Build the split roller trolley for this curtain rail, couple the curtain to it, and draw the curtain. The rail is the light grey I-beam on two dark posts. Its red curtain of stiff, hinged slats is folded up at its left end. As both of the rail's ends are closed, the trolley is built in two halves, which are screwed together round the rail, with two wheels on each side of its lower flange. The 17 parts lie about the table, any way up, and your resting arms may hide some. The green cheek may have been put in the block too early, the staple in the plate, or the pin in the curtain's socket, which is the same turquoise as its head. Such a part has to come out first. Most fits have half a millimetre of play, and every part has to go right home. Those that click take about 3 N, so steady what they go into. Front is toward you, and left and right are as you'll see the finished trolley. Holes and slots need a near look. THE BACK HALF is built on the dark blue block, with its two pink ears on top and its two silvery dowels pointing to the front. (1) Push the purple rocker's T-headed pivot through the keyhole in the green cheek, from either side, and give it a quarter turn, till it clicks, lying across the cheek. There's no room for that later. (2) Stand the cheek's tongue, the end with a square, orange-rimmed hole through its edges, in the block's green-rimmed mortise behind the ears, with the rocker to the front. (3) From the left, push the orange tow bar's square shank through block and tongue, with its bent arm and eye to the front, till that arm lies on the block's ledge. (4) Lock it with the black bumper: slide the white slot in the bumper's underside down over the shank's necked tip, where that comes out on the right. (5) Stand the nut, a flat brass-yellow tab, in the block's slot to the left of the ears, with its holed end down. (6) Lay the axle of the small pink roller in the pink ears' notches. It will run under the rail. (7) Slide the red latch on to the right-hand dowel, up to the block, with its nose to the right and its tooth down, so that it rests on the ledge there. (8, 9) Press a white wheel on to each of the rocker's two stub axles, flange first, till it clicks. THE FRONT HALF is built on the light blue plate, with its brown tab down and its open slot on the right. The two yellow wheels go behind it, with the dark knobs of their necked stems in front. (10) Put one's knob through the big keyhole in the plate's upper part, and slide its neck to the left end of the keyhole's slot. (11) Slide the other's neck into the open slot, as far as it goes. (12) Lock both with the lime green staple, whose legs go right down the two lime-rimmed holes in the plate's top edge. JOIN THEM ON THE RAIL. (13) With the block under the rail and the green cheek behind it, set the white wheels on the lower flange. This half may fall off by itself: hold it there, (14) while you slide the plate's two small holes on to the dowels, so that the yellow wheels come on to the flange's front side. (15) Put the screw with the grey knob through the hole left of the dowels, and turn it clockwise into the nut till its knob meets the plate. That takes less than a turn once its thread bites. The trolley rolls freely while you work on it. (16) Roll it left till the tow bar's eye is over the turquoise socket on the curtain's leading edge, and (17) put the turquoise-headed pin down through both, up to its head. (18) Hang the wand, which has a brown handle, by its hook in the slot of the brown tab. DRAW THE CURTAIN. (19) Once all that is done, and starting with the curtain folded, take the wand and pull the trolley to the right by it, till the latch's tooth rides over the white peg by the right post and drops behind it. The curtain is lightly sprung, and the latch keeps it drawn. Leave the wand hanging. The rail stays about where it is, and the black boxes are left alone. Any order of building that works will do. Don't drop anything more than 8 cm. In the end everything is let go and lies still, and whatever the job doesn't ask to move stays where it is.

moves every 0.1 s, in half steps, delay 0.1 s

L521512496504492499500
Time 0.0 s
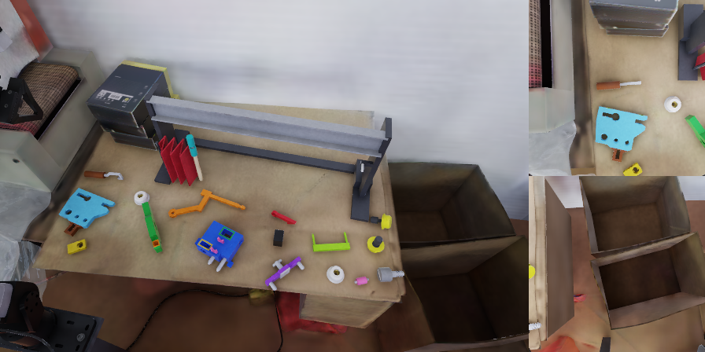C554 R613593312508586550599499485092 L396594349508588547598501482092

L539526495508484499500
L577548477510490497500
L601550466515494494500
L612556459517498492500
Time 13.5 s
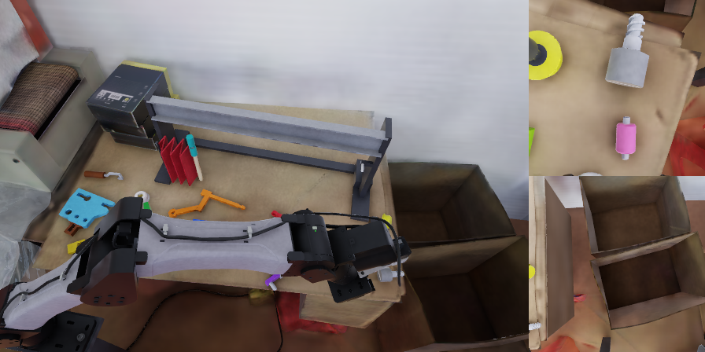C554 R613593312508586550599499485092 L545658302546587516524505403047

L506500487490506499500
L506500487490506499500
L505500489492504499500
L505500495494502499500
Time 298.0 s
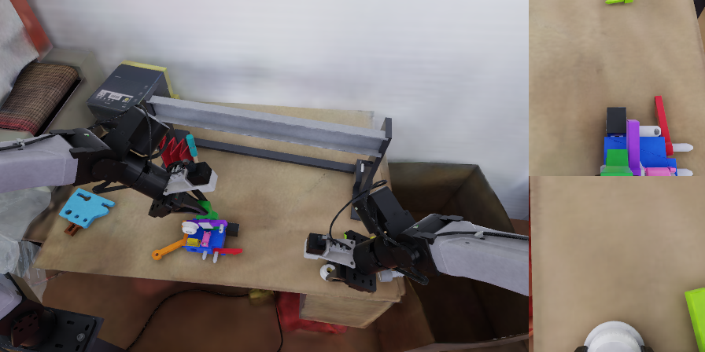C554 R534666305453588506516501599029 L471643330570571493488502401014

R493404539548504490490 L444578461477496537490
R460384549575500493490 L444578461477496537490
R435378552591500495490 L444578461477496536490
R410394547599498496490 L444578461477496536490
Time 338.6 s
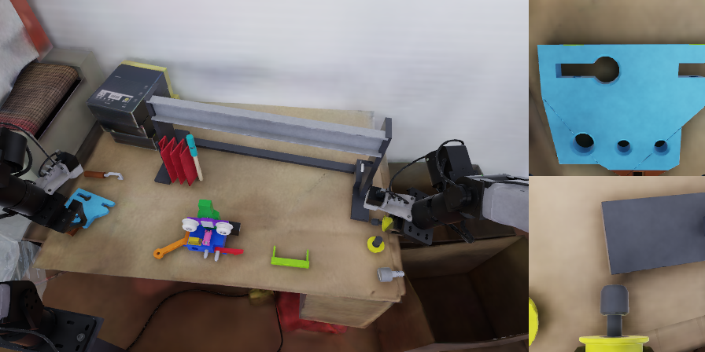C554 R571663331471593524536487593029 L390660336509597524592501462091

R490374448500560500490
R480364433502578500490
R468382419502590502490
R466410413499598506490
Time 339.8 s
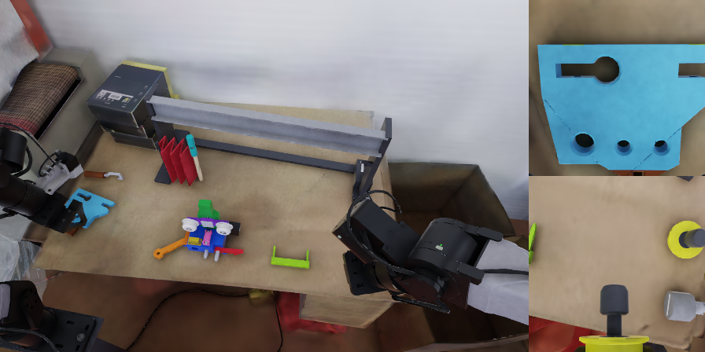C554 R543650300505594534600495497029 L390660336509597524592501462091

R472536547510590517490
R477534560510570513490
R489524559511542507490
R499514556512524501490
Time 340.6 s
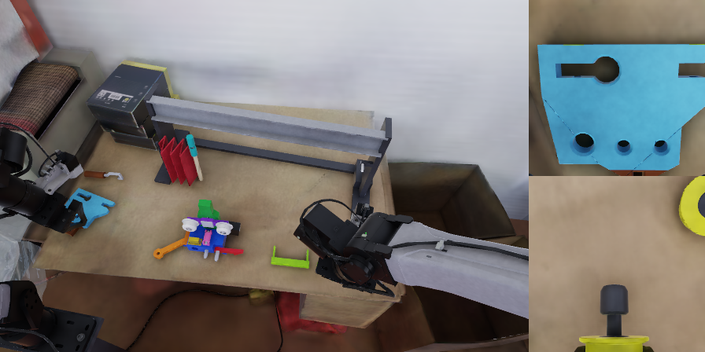C554 R540660307512594531593500464029 L390660336509597524592501462091

R501484522508502497490
R501484522508502497490
R502484520506502497490
R502488514
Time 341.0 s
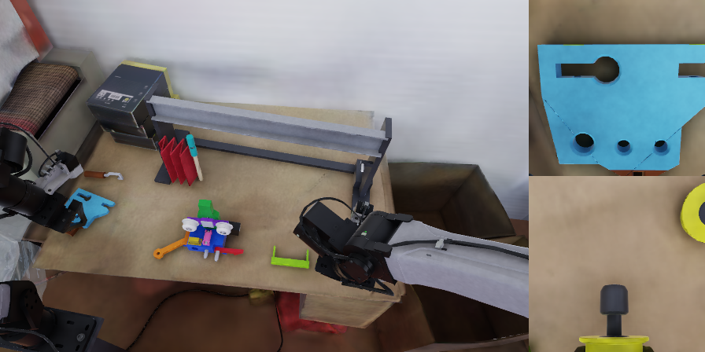C554 R540659309512593533593501463029 L390660336509597524592501462091

R503494506
R506500499
R505502495
R505500495
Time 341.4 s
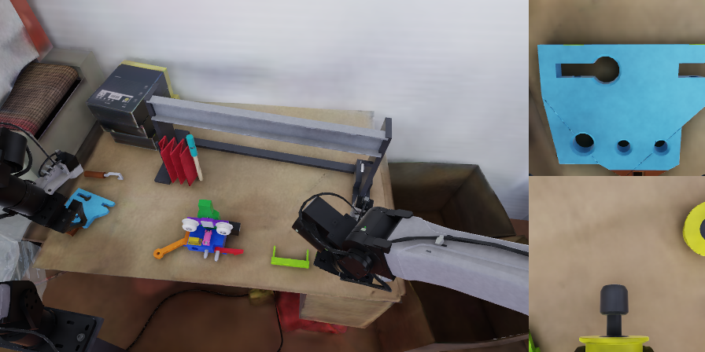C554 R540658310513593535593501463029 L390660336509597524592501462091

R505500495
R502500496
hold
hold
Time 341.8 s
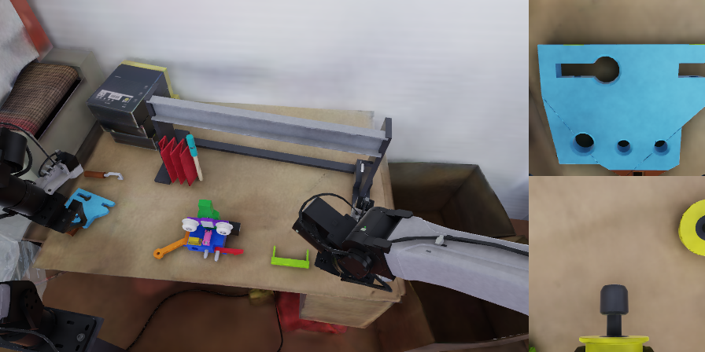C554 R540658310514593534593500463029 L390660336509597524592501462091

hold
R496512501502500502490
R491524505
R494532503
R496536501
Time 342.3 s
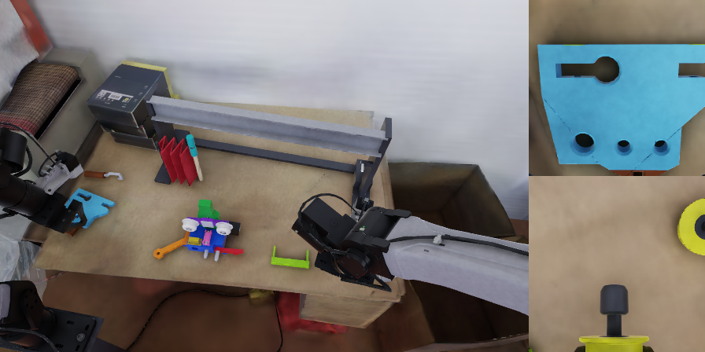C554 R540660310514593534593499463029 L390660336509597524592501462091

R500530498
R502528496502498500490
R500522496
R498518498
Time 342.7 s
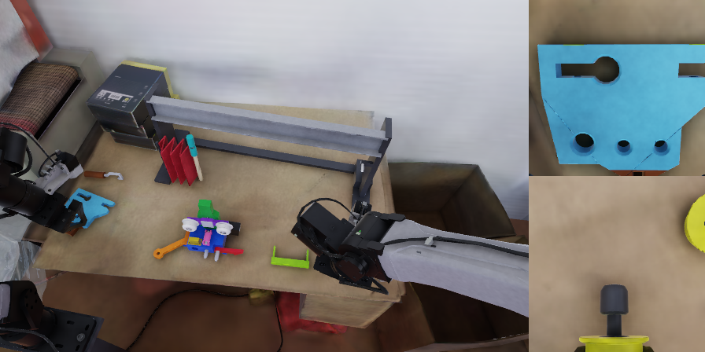C554 R540663310515593533593499463029 L390660336509597524592501462091

R500514498
R500512498
R500512498
R500512498
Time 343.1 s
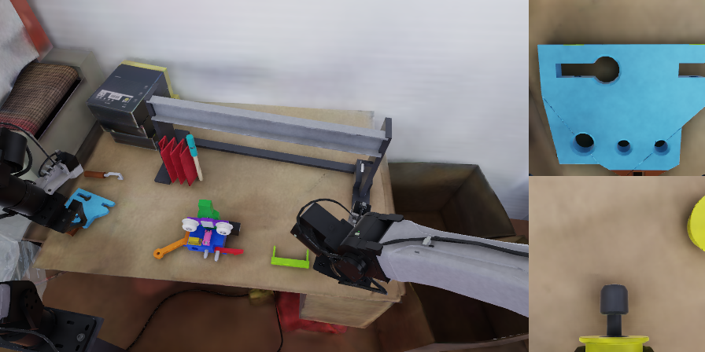C554 R540663310514593534593500462029 L390660336509597524592501462091

R500510498
R500506500
hold
hold
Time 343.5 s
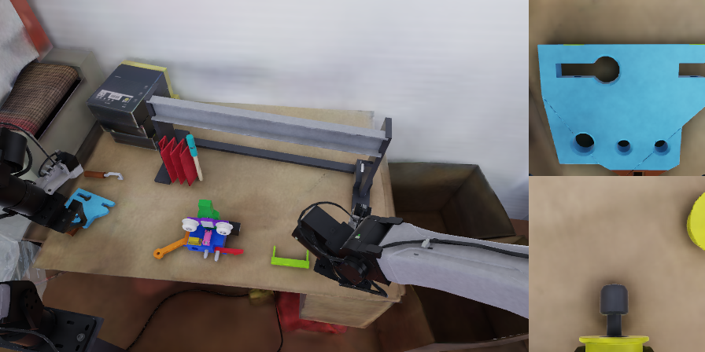C554 R541664310514593534593500462029 L390660336509597524592501462091

hold
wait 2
L499508508
L500516516504498500500
L502524516
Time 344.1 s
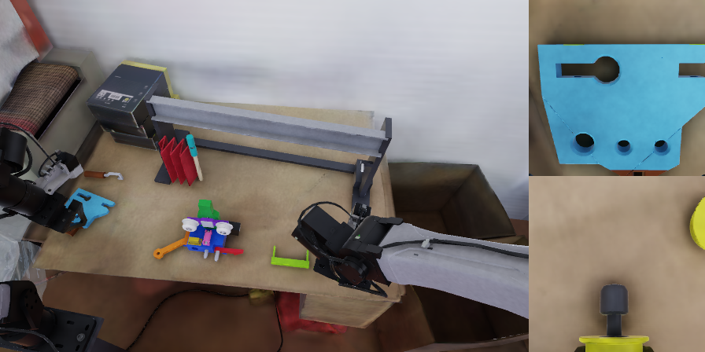C554 R540664310514593535593500463029 L390661337509596525593501462091

L502532516
L504532513500500500500
L504528513
L505522511500502500500
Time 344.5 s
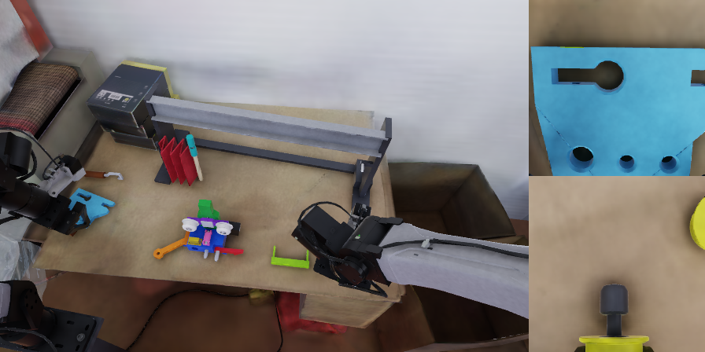C554 R540664310514593535593500463029 L390664337509596525593501463091

L505518509498502498500
L505514507
L505512507
L505508507
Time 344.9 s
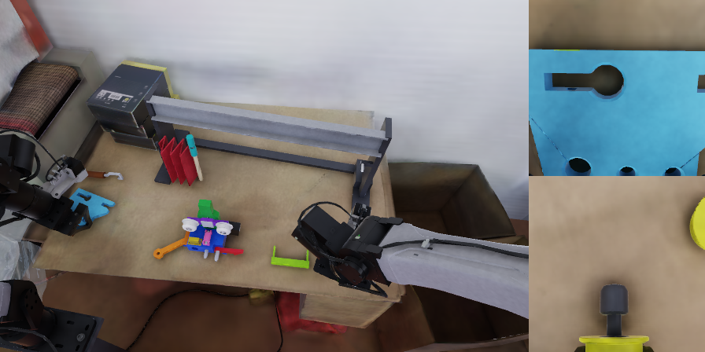C554 R541664310514593535593500463029 L390665337509597524593501463091

L505508505
L505508505
L505508505
L506506503
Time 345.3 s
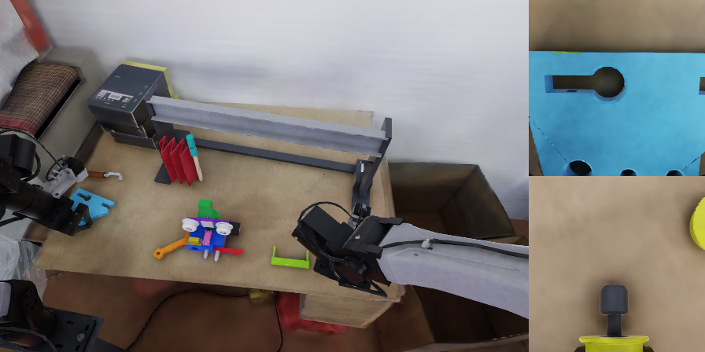C554 R541664310514593535593500463029 L390666338509597524593501463091

L504504502
L504502502
hold
hold
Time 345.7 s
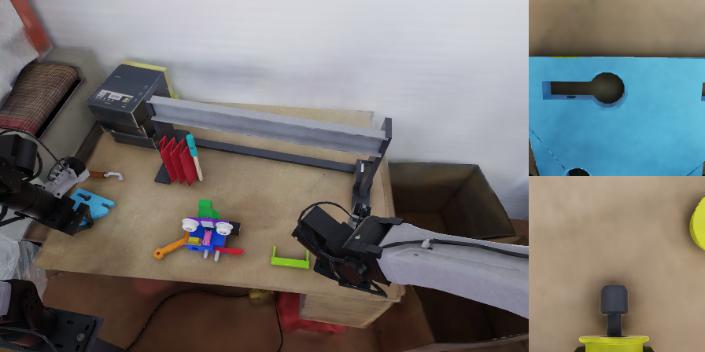C554 R541664310514593535593500463029 L390667338509597524593501462091

hold
hold
L502500498500502500475
L502500498500502500475
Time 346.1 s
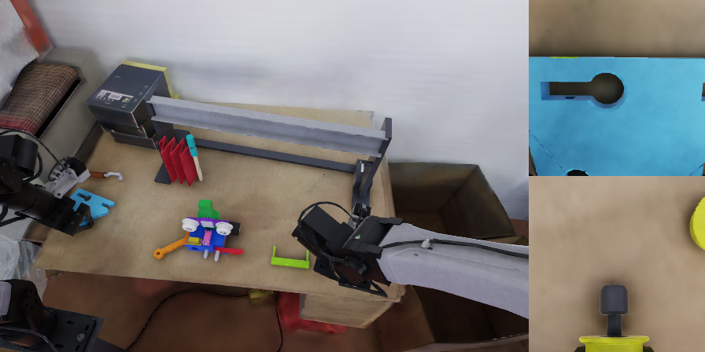C554 R541664310514593535593500463029 L390667338509597524593501462080

L502498500500500500486
L502498500500500500487
L500498500500500500487
hold
hold
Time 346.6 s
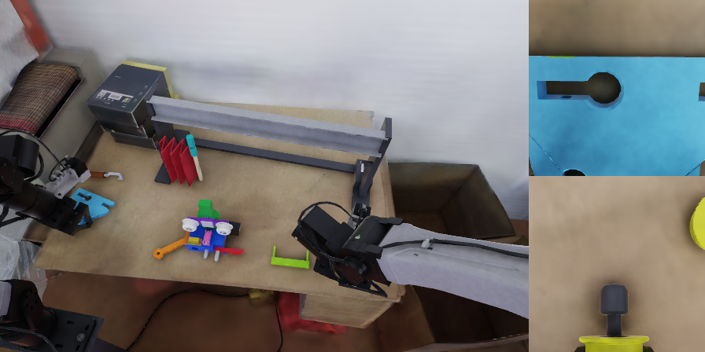C554 R541664310514593535593500463029 L391667338509597524592501462080

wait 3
R500500500500500502515
R500500500500500500515
R500500500500500500512
hold
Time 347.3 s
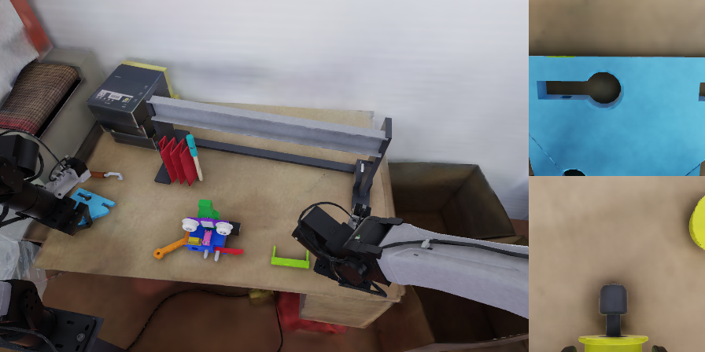C554 R541664310514593535593500463043 L391667338509597524592501462080

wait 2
R503492494498502498500
R506484487497502496500
R504468480
R505454478
R498438486502504500500
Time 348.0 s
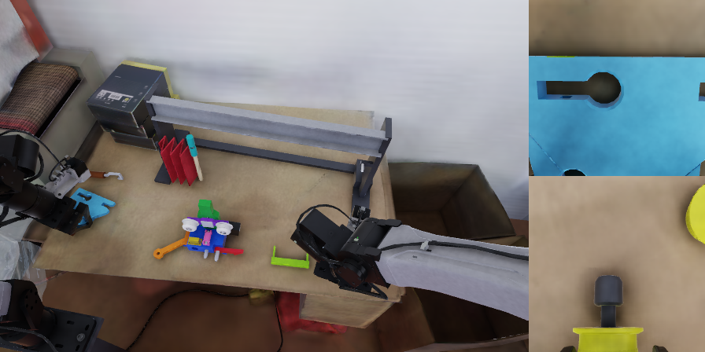C554 R541664307516593532594496465043 L391667338509597524592501462080

R493424491506504503500
R485396490523498511500
R478372483538490517500
R459356459552482523500
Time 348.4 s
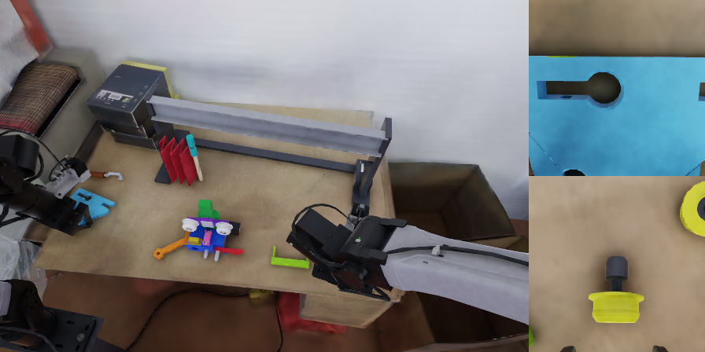C554 R535650304508590544596505471043 L391667338509597524592501462080

R447356439555480525500
R433378421554478523500
R425390418553480525500
R418396417553480527500
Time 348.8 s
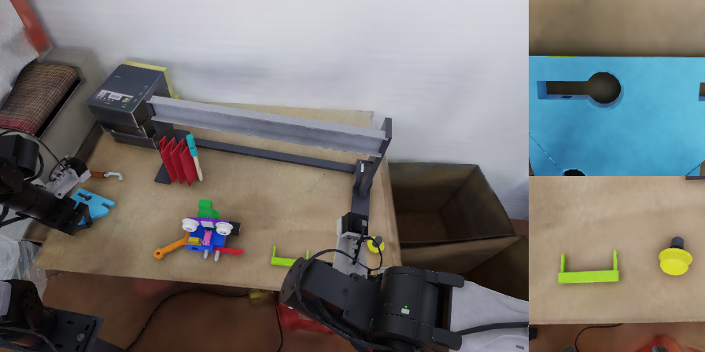C554 R521634289488575564598519496043 L391667338509597524592501462080

R405388420554478533500
R412390431550480536500
R419396442544482538500
R442420461529490530500
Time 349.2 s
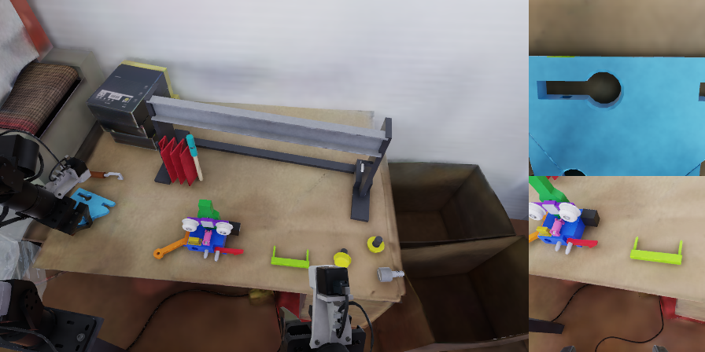C554 R510625276469560574595527517043 L391667338509597524592501462080

R455436472516494520500
R469452490508500515500
R480464498507502511500
R490474503505502509500
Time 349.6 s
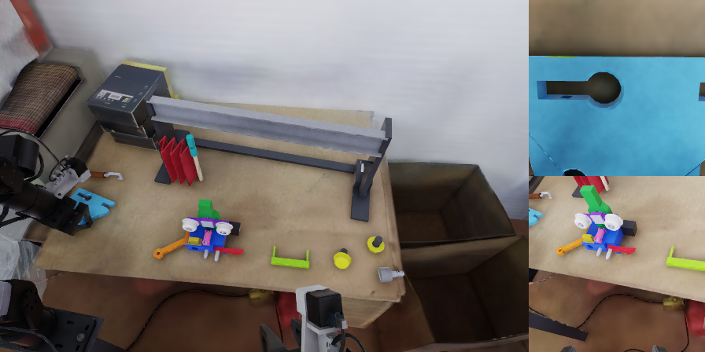C554 R505620272463553576592531522043 L391667338509597524592501462080

R492476503503502508500
R492476503503502508500
R492476503503502508500
R492478503503502508500
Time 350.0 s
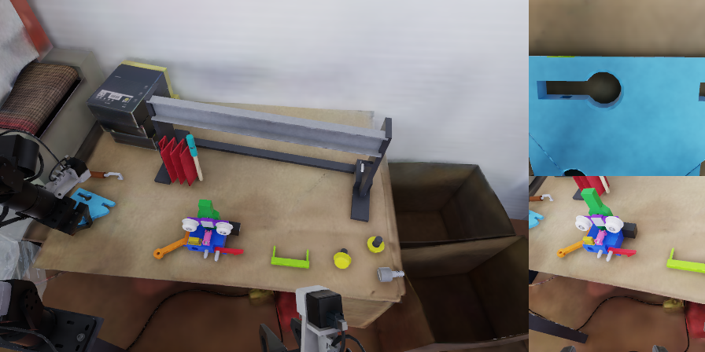C554 R504619272463552577592532522043 L391667338509597524592501462080

R494482501501502506500
R496490500
R498496500
hold
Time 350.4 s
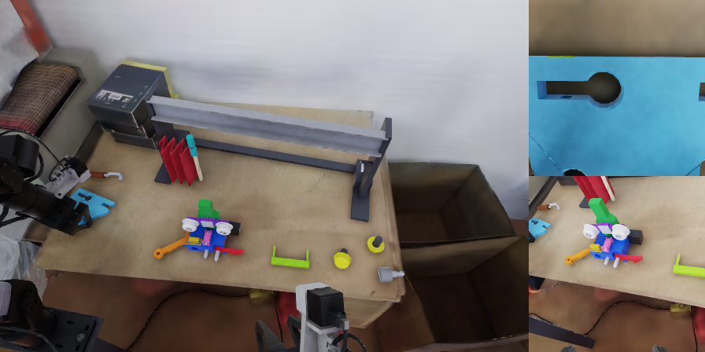C554 R503616272462550578591535522043 L391667338509597524592501462080

R502504500
R502504500
R502504500
R502504500
R502504500
R502504500
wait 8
L501492492496500500490
L502482484492500499490
L505466478490500499490
L505458474488500499490
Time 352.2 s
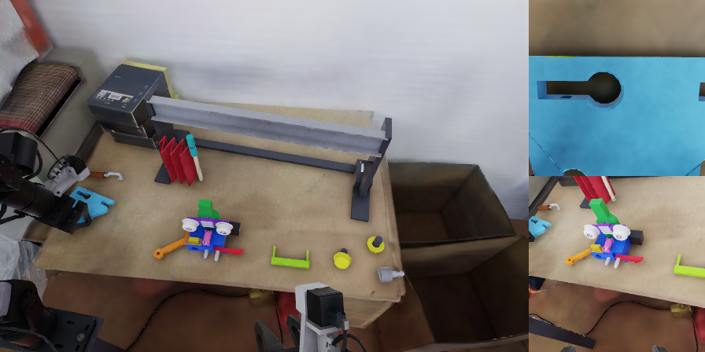C554 R503616272462550578591535522043 L391664338509597524592500462080

L505440460486498498490
L505428446484496498490
L517406430484490498490
L530390419484484500490
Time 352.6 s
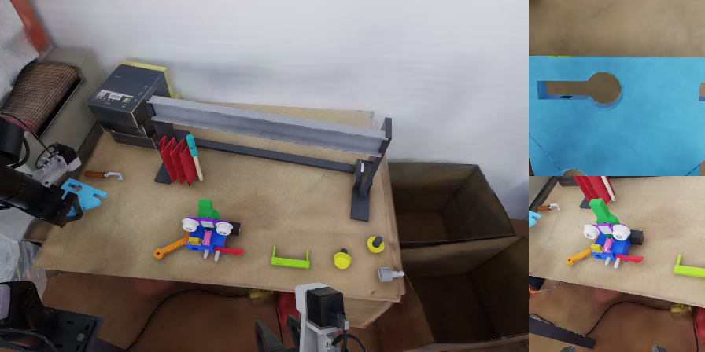C554 R503616272462550578591535522043 L392648335510596525593500463080

L558388419485484504490
L576394421487482508490
L599414430489478509490
L608428445493468509490
